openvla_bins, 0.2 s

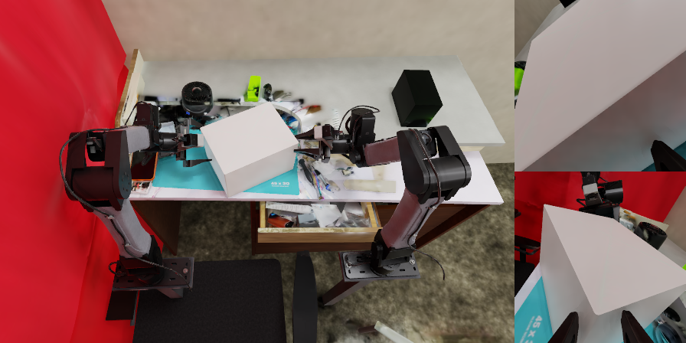R 120 -81 895, -99 -1 12, 4 -98 20, 38. L -152 -83 929, 89 0 45, 1 100 -1, 92. Camera 861, 1 -50 -86

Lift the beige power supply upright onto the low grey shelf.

125 127 125 130 127 125 103 126 127 126 131 129 125 253
